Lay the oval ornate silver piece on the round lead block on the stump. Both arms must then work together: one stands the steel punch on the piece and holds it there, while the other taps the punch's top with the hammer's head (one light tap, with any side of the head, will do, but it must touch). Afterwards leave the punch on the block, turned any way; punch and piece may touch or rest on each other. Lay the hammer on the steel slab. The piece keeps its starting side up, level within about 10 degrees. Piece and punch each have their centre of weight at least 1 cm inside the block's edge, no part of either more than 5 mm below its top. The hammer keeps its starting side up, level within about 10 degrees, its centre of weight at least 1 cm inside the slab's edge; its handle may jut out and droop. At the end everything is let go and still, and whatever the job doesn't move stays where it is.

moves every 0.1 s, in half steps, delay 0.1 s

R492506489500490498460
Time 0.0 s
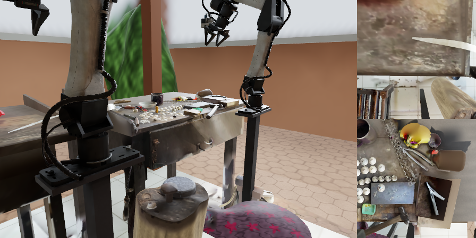C513 R542474575465588532567500574094 L395479410468590529567500574094

R483514479503482496460
R471524463503468494460
R461528451507456493471
R458524447511450496481
R456520446513450496495
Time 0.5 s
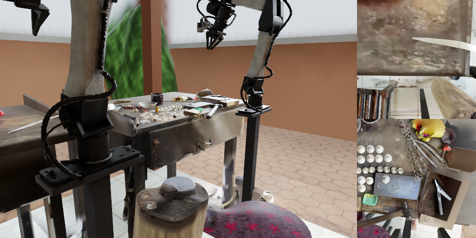C513 R538480568465590524551497586027 L395479410468590529567500574094

R456520448512450498500
R453520450512448498500
R455522450512448498500
R456522448512448498500
R456522448512448498500
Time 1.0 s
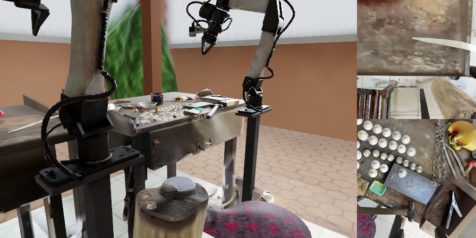C513 R529486557463592515519492598027 L395479410468590529567500574094

R456524448512448498500
R455524450511450496500
R453528450511450496500
R451534452509450493500
R451540452509448491500
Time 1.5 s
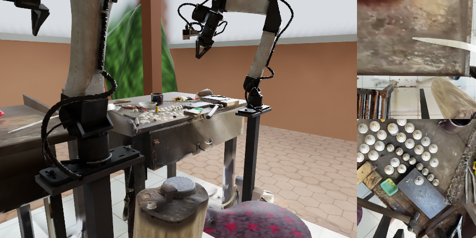C513 R522490547462592507488488599027 L395479410468590529567500574094

R451540452509448491500
R453538450509448493500
R454538448507448493500
R454538446507448493500
R454540446507448493500
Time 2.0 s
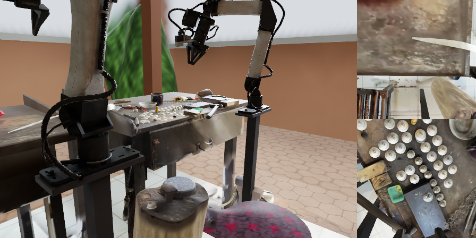C513 R512498536468595499453485587027 L395479410468590529567500574094

R454536444507446493500
R452534444505446493500
R450530443505446495500
R446524443505446497500
R449520441504446499500
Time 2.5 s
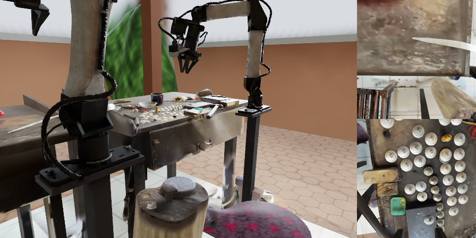C513 R503507526478597493426488566027 L395479410468590529567500574094

R449520439505446497500
R451524439503446494500
R451526437503444494500
R457528438503444492500
R460532435502444490500
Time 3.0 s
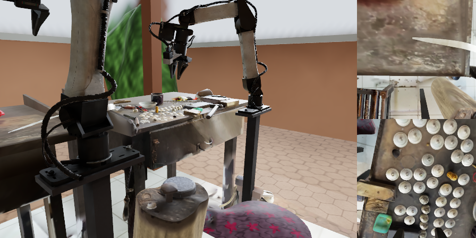C513 R493513516484598491408489537027 L395479410468590529567500574094

R462534433502444488500
R464540431502446488500
R471546430503446484500
R492534450503460484500
R493536452503462484500
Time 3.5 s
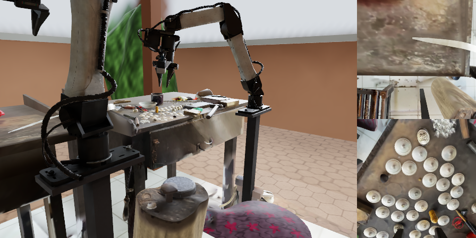C513 R480521504489599490401489506027 L395479410468590529567500574094

R495536455503464482500
R491536452503466482500
R497542455503468482500
R510540463503474480500
R513532472503478482500
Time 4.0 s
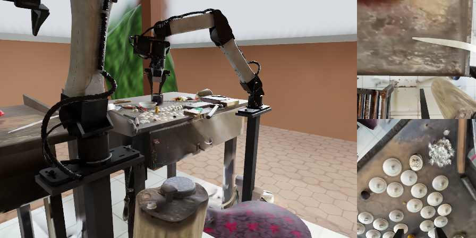C513 R474528496493599490401492487027 L395479410468590529567500574094

R514526476503482482500
R518524479505484483500
R519522481505486483500
R521522483505488483500
R523522485505490485500
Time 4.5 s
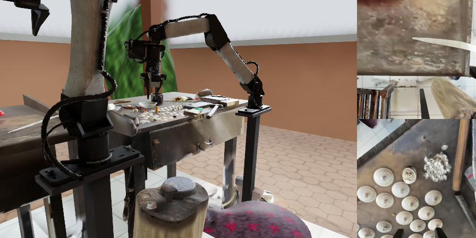C513 R471531492495599490403493478027 L395479410468590529567500574094

R522522487505490485500
R522520487505490485500
R522518489503492484500
R525514494503494484500
R529512497503496484500
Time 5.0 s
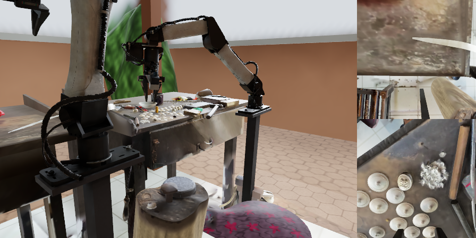C513 R470533490496599491403494475027 L395479410468590529567500574094

R529510497503496484500
R529510497503498484500
R529510497503498484500
R527510496502498486500
R521508495502498488500
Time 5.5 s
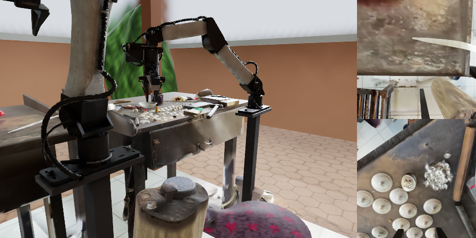C513 R471533490499600491403497474027 L395479410468590529567500574094

R515502496501498492500
R506500499
hold
hold
hold
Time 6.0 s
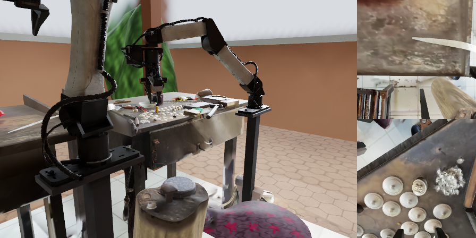C513 R473534490504600493404502473027 L395479410468590529567500574094

hold
R499528492500510502500
R502550486500518502500
R503554484500520502500
R491546482497520508500
R479534482496518514500
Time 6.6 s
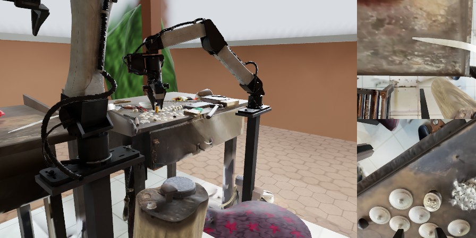C513 R477542489508599494403506478027 L395479410468590529567500574094

R480534487496518512500
R482530485496516512500
R482526485496514512500
R486518488496510510500
R485516490496508510500
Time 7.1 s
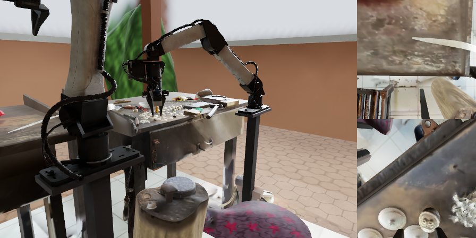C513 R476547488506600493401505484027 L395479410468590529567500574094

R485516492496508510500
R489522494497506508500
R489518494497506508500
R491518494497506506500
R493520495497506506500
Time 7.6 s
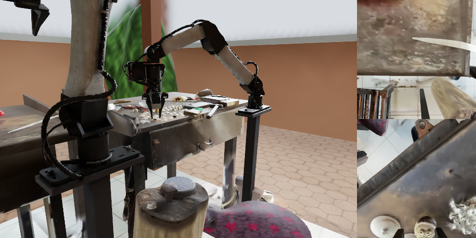C513 R475549487504600493401503485027 L395479410468590529567500574094

R493516495497506506500
R493516495499506504500
R493510495497504506500
R491510494497504506500
R491510494497504506500
R493510495499504506500
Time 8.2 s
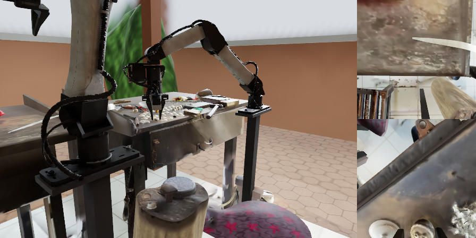C513 R475551487504600493401502485027 L395479410468590529567500574094

R495508495
R495504495
R496504497
R498504498500502502493
R498504498500500502493
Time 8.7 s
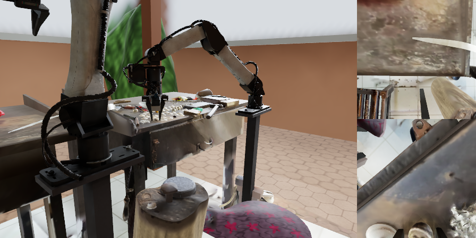C513 R475551487503600492401501487024 L395479410468590529567500574094

R498502498
hold
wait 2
R500502498500500500493
R502502498500500500493
R502502498500500500495
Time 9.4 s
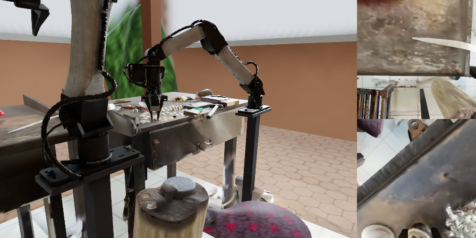C513 R474551487502600492401501487019 L395479410468590529567500574094

R502502498500500500495
R502502498500500500495
R502502498500500500505
R502502498
R510494500501500496500 L515512519502500500460
R518484503501500494500 L528524539502500502460
R516462503 L542532555503500505460
R512442502 L541526559507496509475
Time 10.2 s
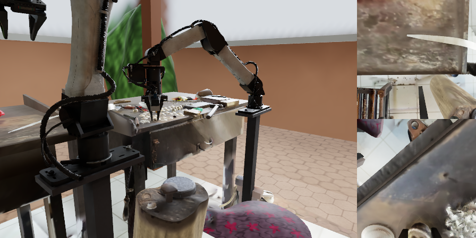C513 R474551487502600492401501487019 L400484415472592529571499571044

R510422502 L535520558508492511485
R510414485500508500500 L531520560510488512500
R519420473500516500500 L531522562510488512500
R530428464500522498500 L529524559511486510500
R532424454500530502500 L529522561513486510500
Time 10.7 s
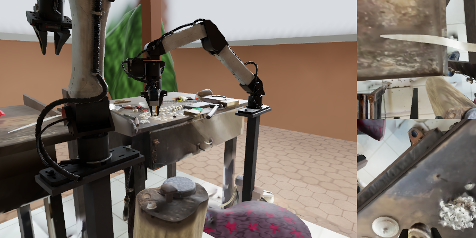C513 R476546483504600493400503491019 L411492428471591530573500568030

R530422450499536506500 L529520561512486512500
R530422450499540506500 L528522563512488512500
R537440449499542504500 L528524565513488510500
R538458451500544502500 L528530567511486510500
R538468451500544502500 L527534569509486508500
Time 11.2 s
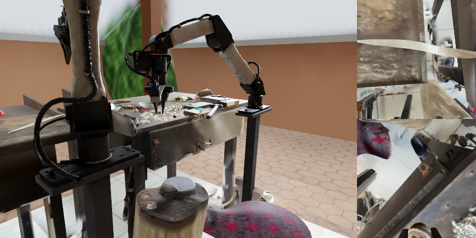C513 R483541470502600492401503510019 L421499440468588534573500568030

R529470448499544506500 L529536572509488508500
R519468442498544510500 L527536571509488508500
R515466442498544514500 L529536570509488508500
R511472441498546514500 L531536570509490508500
R511480445500546514500 L531536570509490509500
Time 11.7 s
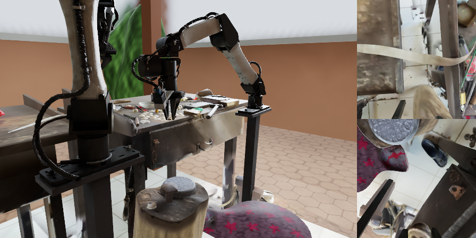C513 R492544459504600493405506530019 L429506452466587535573501568030

R509486447500546514500 L533536570509490509500
R506504450500544514500 L533536570509490509500
R506522452500544512500 L533534572511490508500
R503536456500544510500 L531528574513490508500
R498556463500542510500 L532526576515492508500
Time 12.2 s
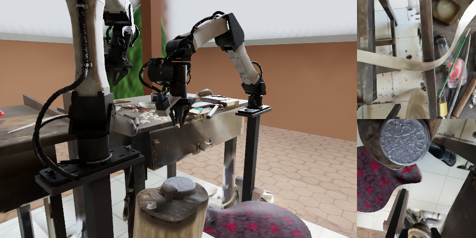C513 R500548446500600493415504553019 L440518464464587535573503568030

R494576473503538509500 L532522580515492508500
R493588479503534507500 L534524580515492508500
R484560487503526509500 L518510562513492506500
R480556487500522510500 L519514558513492506500
R478558486500520512500 L521520560513494506500
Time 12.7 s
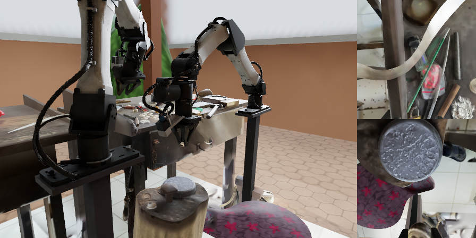C513 R503562442500600494425504566019 L447526474463585536573503568030

R482570487500520510500 L528528567513494506500
R487562494503516509500 L524526554509496506500
R484536497503512509500 L517520547509494506500
R478508498500508510500 L511512544511494506500
R476496498500506510500 L511510542511494506500
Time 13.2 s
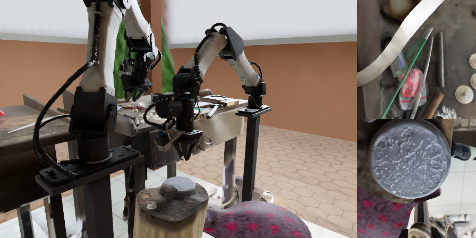C513 R503573440498600494431503572019 L452533483462584538573502569030

R479496503503504509500 L510512536509494508500
R481496505503502509500 L509510532507496507500
R481496505503502507500 L505506531507496505500
R483496503503502507500 L504504527507496505500
R488496502 L504504527507494505500
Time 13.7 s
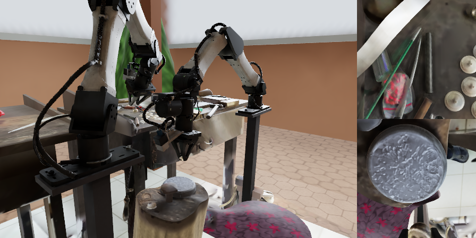C513 R502573440496600495431501573019 L454537486461583539573501569030

R490496500 L506506525505496505500
R492496499 L506506525505496507500
R492496497 L503502521505496507500
R492496497 L499498518505496505500
R494498497 L497494516505496505500
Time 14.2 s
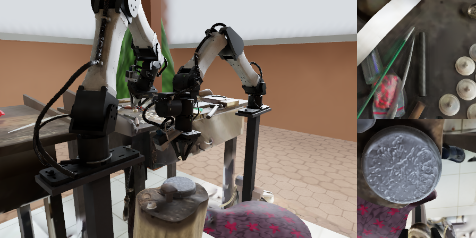C513 R501572440494600495432499573019 L456539488461583540573501569030

L495492515505496505500
L495494515505496505500
L496494514505496505500
L496496512503496505500
L497498506
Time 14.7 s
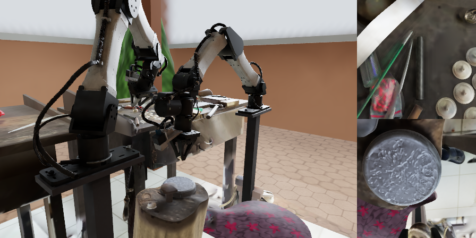C513 R501573440494600495432499573019 L455538490460582541572501570030

hold
hold
hold
hold
hold
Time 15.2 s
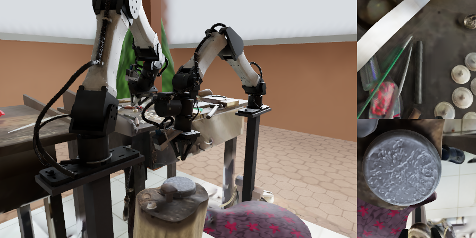C513 R501573440494600495432499573019 L455538490458581541571501570030

hold
hold
hold
L501502496
L501502496
L501502496
L501502496
L501502496
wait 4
R495522491 L481516517500500500488
R493542483 L466530535500502500488
R493548481 L461534538500504500494
R496550485 L461534542
R496540485 L471524544507506497500
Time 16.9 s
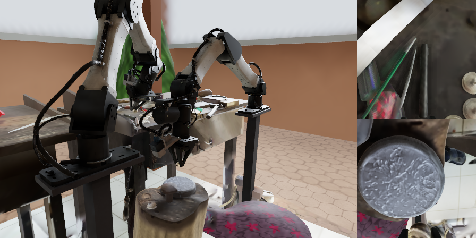C513 R500579438495600496432499573019 L451543492457582537571505571018

R495532481 L480518547511508496500
R497528481 L485516544511508496500
R499524484 L486512538509508495500
R500516486 L490508535509506497500
R502514486 L495506530509506497500
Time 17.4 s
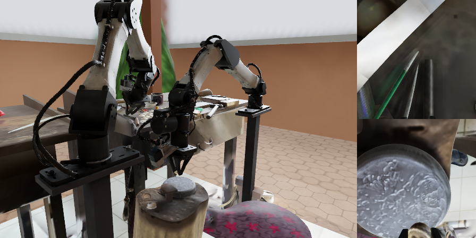C513 R498585437495600496432499574019 L447549495457582538571505570018

R504516488 L498508526509506495500
R506520489 L498510522509504495500
R506516491 L497510520507504497500
R506516491 L497514516507504497500
R506514489 L495516515507504497500
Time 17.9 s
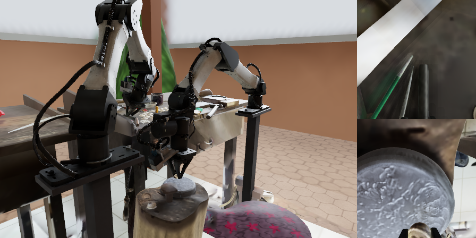C513 R498588437495600496432499574019 L447550497458582540572503569018

R504510488 L496516514505504497500
R506506489 L496514510503504496500
R506504489 L495510507
R506502489 L495508507505504497500
R506502491 L494506509505504497500
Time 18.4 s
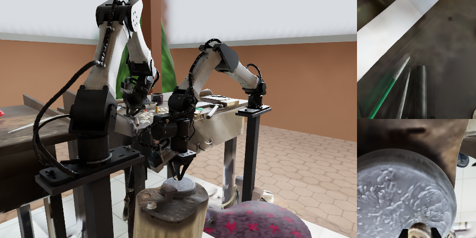C513 R498589437495600496432499574019 L447551498458581540572503569018

R506502491 L495506507
R506502491 L495508503
R505502495 L498508500
L502504500
hold
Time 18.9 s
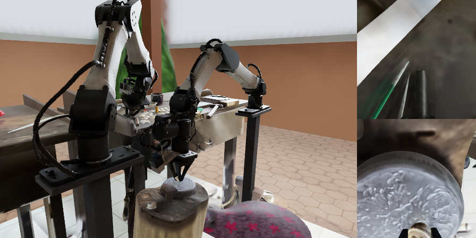C513 R499589435494600495432499573019 L446552499460581542573501568018

hold
hold
hold
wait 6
R500502502500500500526 L500500498498500500482
R500502502500500500526 L500500498498500500482
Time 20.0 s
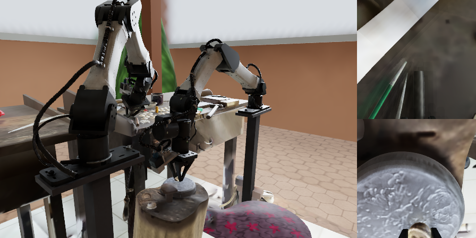C513 R499589435494600495432499573024 L447552499460581543573500568013

R500502502500500500515 L500500498498500500492
L500500498498500500492
L500500498498500500492
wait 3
R498480500
R496464497498500502500
R494460497
R494448497
R496438497
R498430498498500502500
R497422495
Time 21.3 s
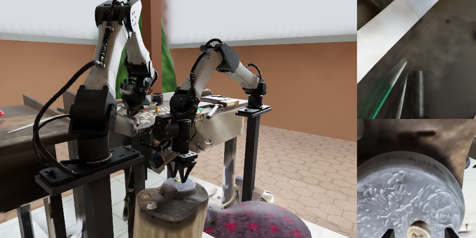C513 R499589435494600495432499573043 L447552499460581542573501568009

R495420495
R498424500
R500428502500500500500
R502430502
R504432503
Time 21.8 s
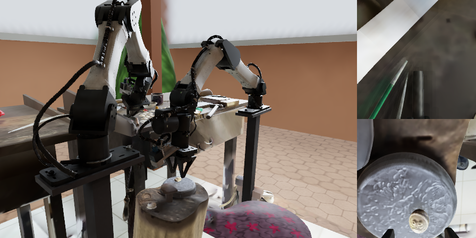C513 R499584435493600495432500573043 L447552499460582542573501568009

R500436500
R496438497
R496442499
R498442500
R496444497
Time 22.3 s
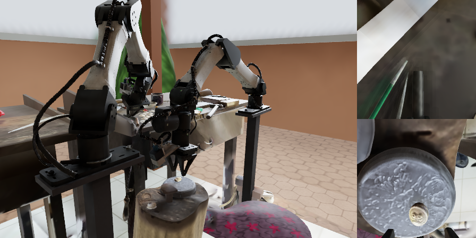C513 R499583435494600495432499573043 L447552499460582542573501568009

R497448495
R498466498
R502488502
R503502505
R503506505
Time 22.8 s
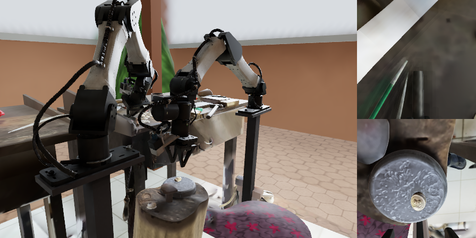C513 R498575435493600494432500573043 L447552499460582542573501568009

R502506502
R502506500
R502506500
R502506500
R500506500
R500504500
R498504500
R498504500
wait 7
R509476509500512498500
R519452521500524498500
R521444524500526498500
R524408528498536502500 L500472500497502504492
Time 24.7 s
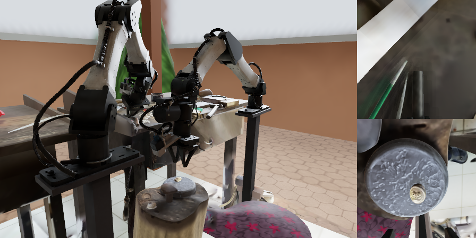C513 R501575437495600496436500576043 L447552499460582542573501568009

R525382532495546503500 L500444500495506505492
R536374550496554501500 L501426494486518512492
R541376561498558500500 L501414484481528517492
R542396567500556498500 L502416476476532521492
R541416573500554498500 L502412474478534521492
